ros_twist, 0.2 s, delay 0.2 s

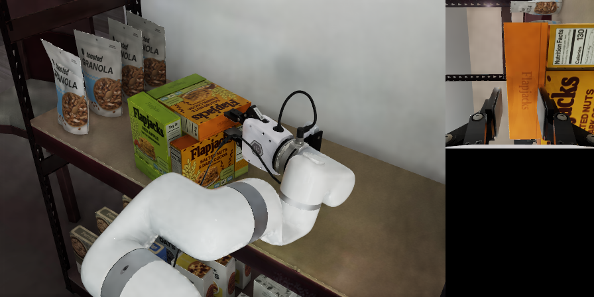R 540 219 181, 21 98 0, -1 1 -100, 39. Camera -213 -326 744, 66 50 -56, 60 -80 0

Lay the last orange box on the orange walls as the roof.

twist: {linear: {x: -0.034, y: -0.013, z: 0.039}, angular: {x: 0.02, y: -0.03, z: 0.00}}
gripper: {position: 0.088}
